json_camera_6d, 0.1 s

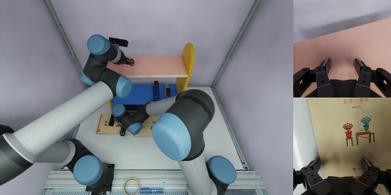R -154 226 966, 1 55 83, 13 -83 55, 84. L -117 -205 771, 23 -2 97, 94 25 -22, 50. Camera 898, -1 -64 -77
{"right": {"position": [-0.154, 0.226, 0.966], "rotation": [-0.992, -0.103, 0.076, 0.128, -0.828, 0.546], "gripper": 0.084}, "left": {"position": [-0.117, -0.205, 0.771], "rotation": [0.243, -0.967, -0.080, 0.941, 0.255, -0.222], "gripper": 0.050}}

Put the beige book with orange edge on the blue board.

{"right": {"position": [-0.150, 0.220, 0.967], "rotation": [-0.991, -0.104, 0.079, 0.130, -0.828, 0.545], "gripper": 0.084}, "left": {"position": [-0.117, -0.201, 0.777], "rotation": [0.247, -0.967, -0.066, 0.941, 0.256, -0.219], "gripper": 0.050}}
